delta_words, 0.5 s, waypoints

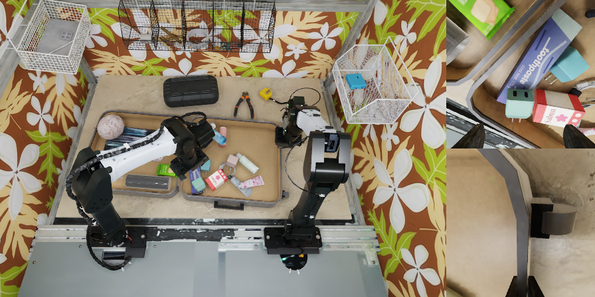R 252 906 504, -15 99 7, 98 15 -8, 9. L -94 835 362, 6 100 0, 75 -5 66, 72. Camera 958, 2 88 47, 100 -2 0

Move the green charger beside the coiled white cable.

R close 4 L right 16 down 2 near 16 ccw 4 tipleft 4 close 1
